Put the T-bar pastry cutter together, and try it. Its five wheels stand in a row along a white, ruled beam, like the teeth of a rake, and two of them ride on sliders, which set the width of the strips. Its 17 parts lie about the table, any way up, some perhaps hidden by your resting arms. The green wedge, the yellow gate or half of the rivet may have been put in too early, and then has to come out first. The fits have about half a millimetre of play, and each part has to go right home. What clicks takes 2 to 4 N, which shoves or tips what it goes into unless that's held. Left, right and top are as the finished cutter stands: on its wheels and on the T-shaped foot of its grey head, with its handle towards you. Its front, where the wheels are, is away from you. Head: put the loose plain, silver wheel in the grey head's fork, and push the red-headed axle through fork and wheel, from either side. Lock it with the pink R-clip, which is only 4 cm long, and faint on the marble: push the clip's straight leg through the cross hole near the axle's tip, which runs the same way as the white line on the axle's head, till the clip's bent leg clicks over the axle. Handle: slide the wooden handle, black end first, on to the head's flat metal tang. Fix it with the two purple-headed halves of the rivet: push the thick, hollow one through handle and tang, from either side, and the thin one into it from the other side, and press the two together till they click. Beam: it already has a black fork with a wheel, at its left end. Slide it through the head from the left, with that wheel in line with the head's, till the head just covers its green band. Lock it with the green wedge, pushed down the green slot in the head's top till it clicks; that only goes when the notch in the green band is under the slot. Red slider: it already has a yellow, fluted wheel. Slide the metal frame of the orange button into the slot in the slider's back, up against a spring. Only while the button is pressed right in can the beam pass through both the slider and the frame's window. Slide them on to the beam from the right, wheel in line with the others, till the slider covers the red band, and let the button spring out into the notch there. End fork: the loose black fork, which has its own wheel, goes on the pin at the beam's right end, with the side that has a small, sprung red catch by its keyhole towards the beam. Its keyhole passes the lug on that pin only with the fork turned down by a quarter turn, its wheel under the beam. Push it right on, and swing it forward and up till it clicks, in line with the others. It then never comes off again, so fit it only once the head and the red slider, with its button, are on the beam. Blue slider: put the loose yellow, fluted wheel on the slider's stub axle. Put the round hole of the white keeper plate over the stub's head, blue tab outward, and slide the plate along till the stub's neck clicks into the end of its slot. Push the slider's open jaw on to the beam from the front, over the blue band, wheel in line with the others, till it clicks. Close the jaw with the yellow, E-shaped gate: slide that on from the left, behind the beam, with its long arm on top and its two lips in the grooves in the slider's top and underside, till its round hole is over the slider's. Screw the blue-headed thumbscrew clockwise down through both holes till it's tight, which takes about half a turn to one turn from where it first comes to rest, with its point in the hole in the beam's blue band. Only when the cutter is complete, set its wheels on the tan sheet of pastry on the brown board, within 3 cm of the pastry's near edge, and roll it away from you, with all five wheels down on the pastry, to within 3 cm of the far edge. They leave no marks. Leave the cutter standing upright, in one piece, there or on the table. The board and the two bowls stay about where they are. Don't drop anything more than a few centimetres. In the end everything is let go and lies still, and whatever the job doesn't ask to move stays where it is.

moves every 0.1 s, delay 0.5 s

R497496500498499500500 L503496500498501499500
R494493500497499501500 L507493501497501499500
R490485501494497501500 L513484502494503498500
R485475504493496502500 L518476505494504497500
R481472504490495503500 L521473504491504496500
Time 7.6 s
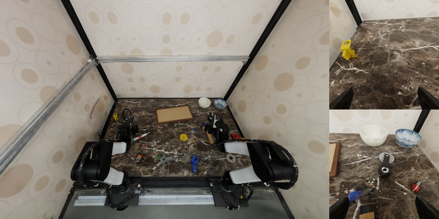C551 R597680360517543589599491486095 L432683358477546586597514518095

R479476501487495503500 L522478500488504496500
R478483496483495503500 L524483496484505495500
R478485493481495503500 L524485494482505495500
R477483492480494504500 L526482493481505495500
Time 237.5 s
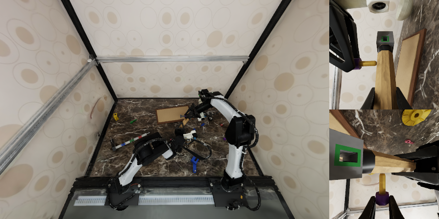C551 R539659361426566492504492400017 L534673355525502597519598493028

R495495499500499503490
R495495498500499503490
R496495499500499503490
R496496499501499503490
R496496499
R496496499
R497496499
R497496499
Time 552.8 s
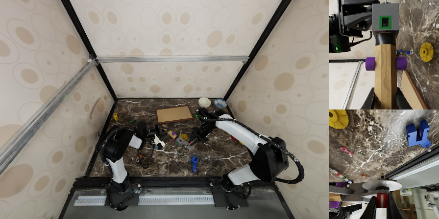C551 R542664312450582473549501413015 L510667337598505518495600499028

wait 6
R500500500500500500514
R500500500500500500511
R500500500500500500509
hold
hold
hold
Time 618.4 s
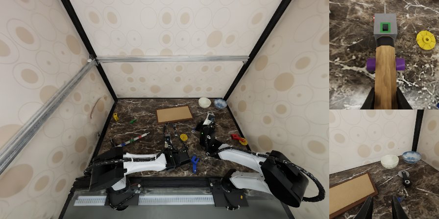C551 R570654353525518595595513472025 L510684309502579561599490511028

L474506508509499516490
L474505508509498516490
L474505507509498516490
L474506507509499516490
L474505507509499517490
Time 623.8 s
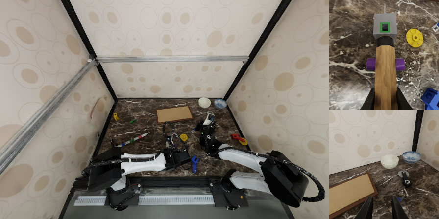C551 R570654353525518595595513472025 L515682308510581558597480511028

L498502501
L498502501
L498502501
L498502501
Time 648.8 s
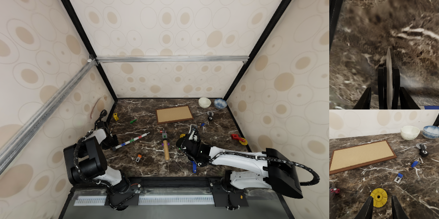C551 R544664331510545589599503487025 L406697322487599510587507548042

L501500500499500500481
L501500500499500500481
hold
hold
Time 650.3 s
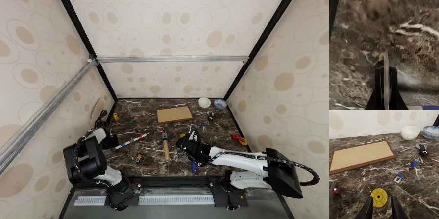C551 R544664331510545589599503487025 L407695321490599507588506548020

L499489502503500502490
L498489503503500502490
L497489504503500502490
L497489504503500502490
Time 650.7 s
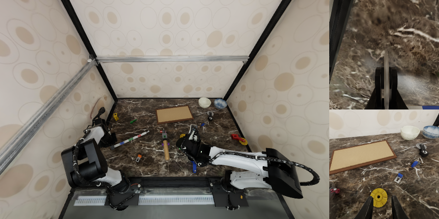C551 R544664331510545589599503487025 L407690321489599508588506548020

L497489504504500502490
L497488505504500502490
L497489505504500502490
L498489505504500502490
L498489505504500502490
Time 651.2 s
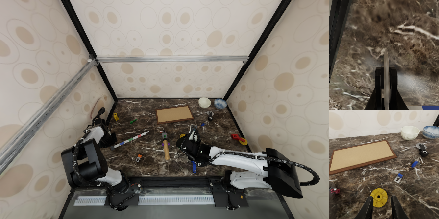C551 R544664331510545589599503487025 L407690321490599507588506548020

L498488505504500502490
R494500494498499500525 L498488505504500502490
R489501487496498499525 L498489505504500502490
R480502478493496499513 L498489505504500502490
R476505471490495498500 L497488505504500502490
R481507473490496497500 L497489505504500502490
R482510471489497497500 L498489505504500502490
R482512469488496496500 L498488506504501502490
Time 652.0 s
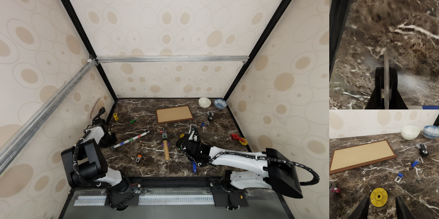C551 R542664330509545589599504488050 L407690321490599506588506548020

R480512468487496496500 L498488506504501502490
R479513468486495496500 L497488505504500502490
R479515468486496496500 L497489505504500502490
R479515469486495496500 L497488506504500502490
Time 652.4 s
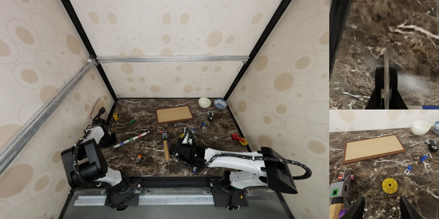C551 R532663322503551586600503494050 L407690321490599506588506548020

R478519469486495495500 L498488506504500502490
R478520471486495495500 L498488506504500502490
R478521473486495495500 L497488506504500502490
R487517481489497496500 L497488506504500502490
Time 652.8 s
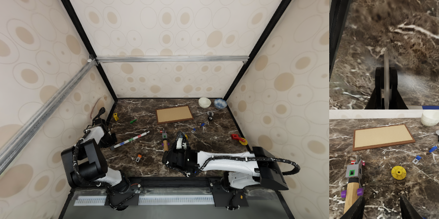C551 R522665313498560580600502501050 L407690321490599506588506548020

R493518490491498496500 L497488506504500502490
R496520497493498496500 L497489506504500502490
R494522500493498497500 L497489506504500502490
R493520501494497497500 L498489506504500502490
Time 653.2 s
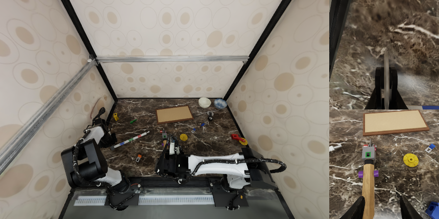C551 R512669305494568573600501507050 L407690321490599506588506548020

R493517502495498498500 L498489506504501502490
R495515503496498498500 L497489506504500502490
R496512502497499498500 L497489505504500502490
R498511504497499498500 L497489506504500502490
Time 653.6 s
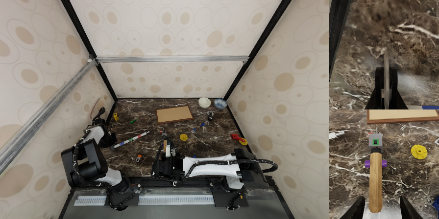C551 R509674302494573568600499510050 L407690321490599506588506548020

R500511506 L497489506504500502490
R501511508 L498489506504500502490
R502510506 L497489506504500502490
R503510504498500498500 L497489506504500502490
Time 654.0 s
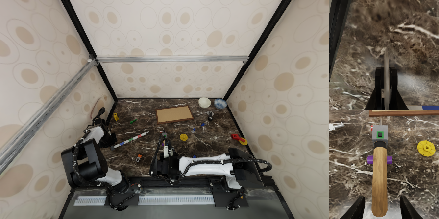C551 R507678302493575566599499511050 L407690321490599506588506548020

R504509502498499497500 L497489506504500502490
R506509501498500497500 L497489506504500502490
R506510501498500496500 L497489506504500502490
R507510501498500496500 L498489505504500502490
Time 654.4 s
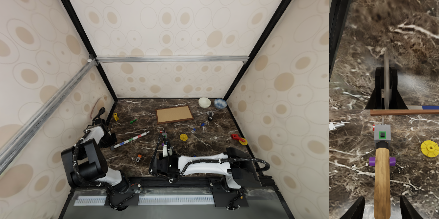C551 R505679304492575565599500511050 L407690321490599506588506548020

R507510501498500496500 L498490504504500502490
R507509501498500496500 L498490504503500502490
R507509501498500496500 L498491504503500502490
R507509501498500496500 L498492504503500502490
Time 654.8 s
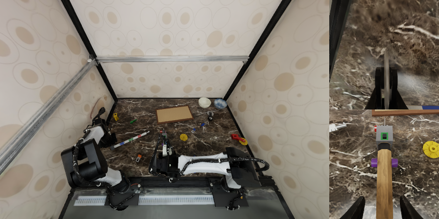C551 R505679304491575565599501512050 L407690321490599507588506548020

R507509501498500496500 L498492504503500502490
R507509501498500496500 L498492503503500502490
R507508501498500496500 L497492503503500502490
R506506500499500497500 L497492503503500502490
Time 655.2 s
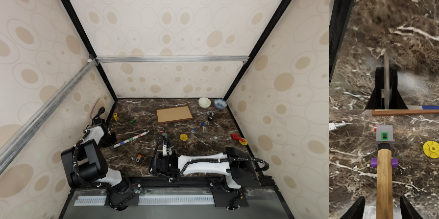C551 R505679304492575565599501512050 L407689321489599507588506548020

R504504500 L498492503503500502490
R502502499 L498492504503500502490
R502502499 L498492503503500502490
R502501499 L497492503503500502490
R502501500 L497492503503500502490
R502501500 L498492503503500502490
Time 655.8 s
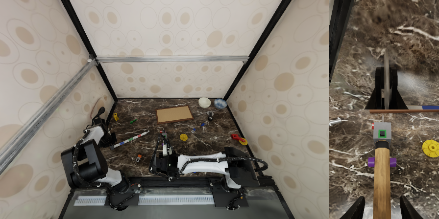C551 R506680304493576565599499511050 L407689321489599507588506548020

R502501499 L498492504503500502490
R502501499 L498492504503500502490
R502501499 L498492503503500502490
R502501500 L497492503503500502490
L497492503503500502490
L498492503503500502490
R500507505 L498492503503500502490
R499512509499500501500 L498492503503500502490
R498513510 L497492503503500502490
R497512509 L498492503503500502490
R494508507 L498492503503500502490
R494507506 L498492503503500502490
R495507507500499502500 L498492503503500502490
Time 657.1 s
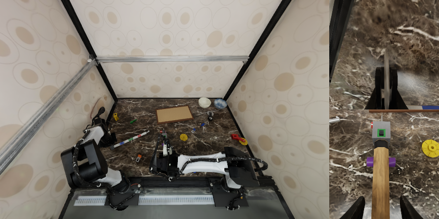C551 R506682306494576564599498511050 L407689321489599507588506548020

R495507506 L498492503503500502490
R496507506 L498494503
R496507506 L498496502
R497505504 L498496502
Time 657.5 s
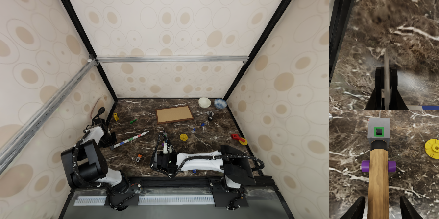C551 R506685308494577564599499511050 L407689321489599507588506548020

R497503502 L498496501
R497501501 L499496501
R498501500 L499496501
L499496502
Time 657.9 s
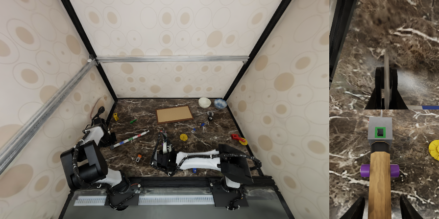C551 R505688310493577564599499511050 L407689321489599509588506548020

L498496501
L498496501
L499496501
L499496502
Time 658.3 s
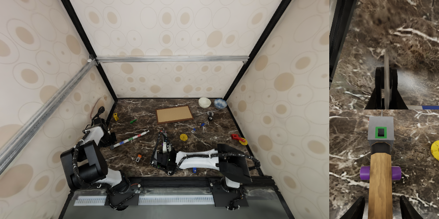C551 R505688311493577564599500512050 L407689321489599509588506548020

L499496502
L498496501
L498496501
L499496501
R500500500500500501460 L499496502
R500500500500500501460 L499496502
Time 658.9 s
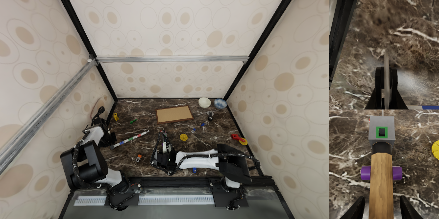C551 R505688311492577564599500512050 L407689321489599509588506548020

R500499500500500500470 L498496501
R500499500500500500473 L498496501
R500499500500500500473 L499496501
R500499500500501500473 L499496502
L499496502
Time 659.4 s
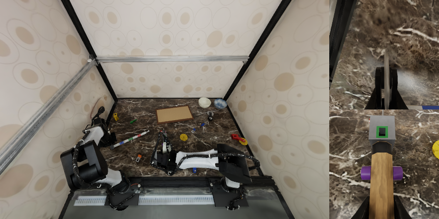C551 R505689311492577564599501512028 L407689321489599509588506548020

L498496502
L498496501
L499496501
L499496502
L499496502
L498496501
L498496501
L499496501
L499496502
L499496502
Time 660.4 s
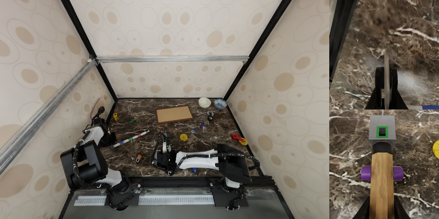C551 R505689311492577564599501511028 L407689321489599509588506548020

L499496502
L498496501
R500492501 L498496501
R500486501 L498496501
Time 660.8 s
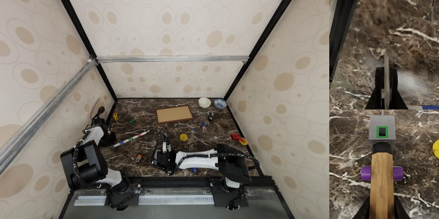C551 R505689311492577564599501511028 L407689321489599509588506548020

R500479501 L499496502
R499474501 L499496501
R498469502502500503490 L499497501
R498465502502500504490 L499497501
R497468503503500505490 L499498501
R497471503503500506490 L499498501
R497476503503500506490 L499498501
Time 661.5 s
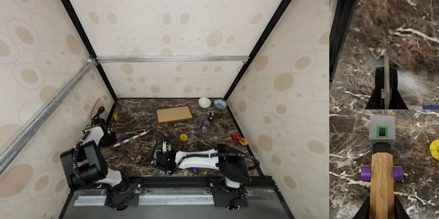C551 R506687310495578562599497511028 L407688321489599509588506548020

R497478504503500505490 L499498501
R496479504503500506490 L499498501
R495478504503500506490 L499498501
R494478504504500506490 L499498501
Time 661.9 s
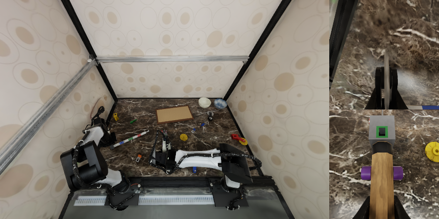C551 R506684310496579562599496512028 L407688321488599509588506548020

R494478504504500506490 L499498501
R494478504504500506490
R495479505504500506490
R495479505504500506490
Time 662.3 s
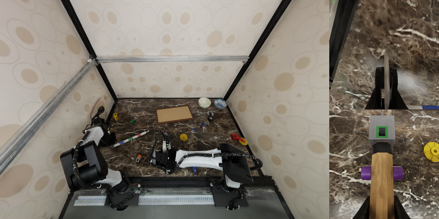C551 R506684310497579561599495512028 L407688321488599509588506548020

R495479505504500506490
R495479504504500506490
R500500500500500500490
R500500500
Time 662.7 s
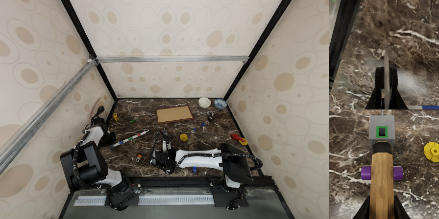C551 R506684310497579561599495512028 L406687322488599510587506548020

hold
hold
hold
hold
R499500500
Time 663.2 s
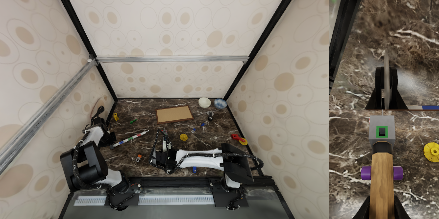C551 R506683310496579561599496512028 L406687322488599510588506548020

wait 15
R506497502504498500490 L505498497498502497490
R512495503508496500490 L510496493496504495490
R523492503514493500490 L520493489492507491490
R529484503519490500490 L529491485490509487490
R527475504523488503490 L540489483488511484490
R522472507526487504490 L546489481486512482490
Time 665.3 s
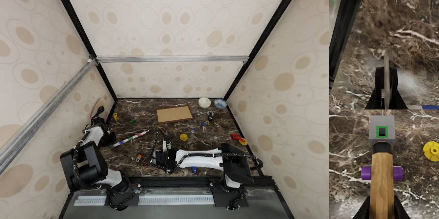C551 R506684310496579561599496511028 L407687322488599510588506548020

R515475507522489504490 L551490482486512483490
R508479506518491504490 L550492484487510484490
R501481505514493504490 L546495485488507486490
R499484503510495504490 L533498487490503489490
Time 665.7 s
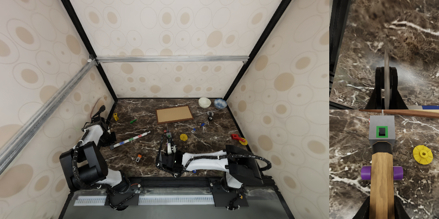C551 R517684310494570571598490518028 L411684319495600503591503542020

R497487501506496504490 L527499491492500491490
R497489500504497504490 L524500494493499493490
R498492499502498503490 L525501497494499494490
R499493498502498503490 L523501497495499495490
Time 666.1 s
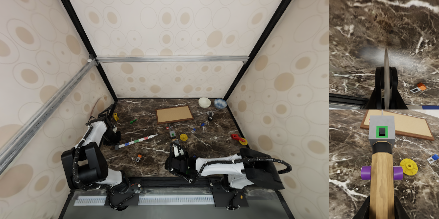C551 R523681312487557581596487525028 L424680317506600494596496529020

R499494498501499503490 L519502497495498495490
R500494498501499503490 L516502496495497495490
R500494498501498503490 L515501497495498496490
R500494498501498502490 L516502497495498496490
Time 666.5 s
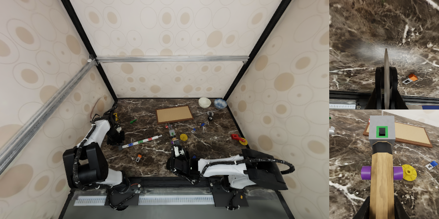C551 R522679313485553583596486526028 L431679317510599491596493527020

R500494498501498503490 L516502497495498496490
R500495498501499503490 L513503496495498496490
R500495498501499503490 L510503496495498496490
R500495498501499503490 L508503495496498497490
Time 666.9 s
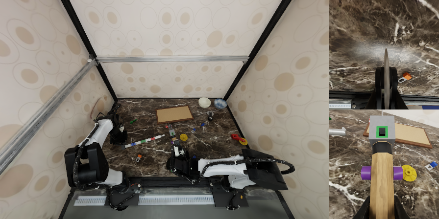C551 R522679313485553584596486526028 L434678317511599490596492527020

R500495498501499503490 L507503495496499497490
R500495497501499503490 L507503495496499497490
R499495497501499503490 L506503495496499497490
R500495497501499503490 L506503495496499497490
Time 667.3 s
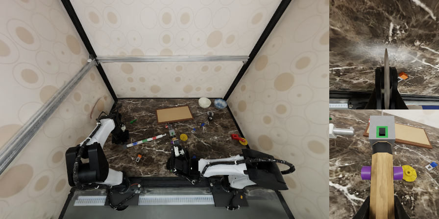C551 R522679313484553584595486526028 L436678318511599490596492528020

R500495498500499503490 L506503495496499497490
R500495498500499503490 L506503495496499497490
R500495498500499503490 L506503495496499497490
R500495498500499503490 L506503495496499497490
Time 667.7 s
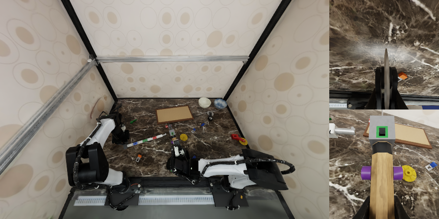C551 R522679313484552584595486526028 L437678318511599490596492528020

R500495498500499503490 L506503495496499497490
R500495498500499503490 L506503495496500497490
R500496498 L505502496497500497490
R499499498 L503501497
R499501498 L502500498
R499501499 L501501498
L501501498
L501501498
L501501498
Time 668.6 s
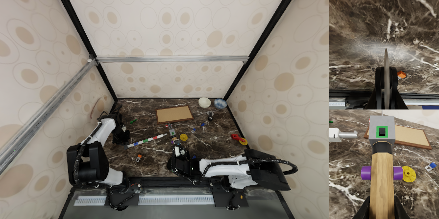C551 R522677313483552584596488526028 L438679317514598488595491529020

L501501498
L501501498
L500501498
hold
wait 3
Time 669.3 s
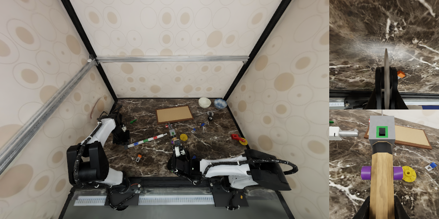C551 R522677312483551584596488527028 L438679317514598488595490529020

L502501500
L505501502498500500490
L507500503
L508499505
L508497507500500500490
L508497508
L505497506
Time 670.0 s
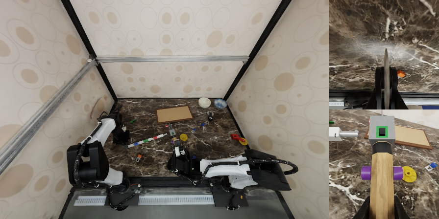C551 R522677312483551584596488527028 L439679317514598487595490529020

L503497504
L501497504
L501497504
L501497504
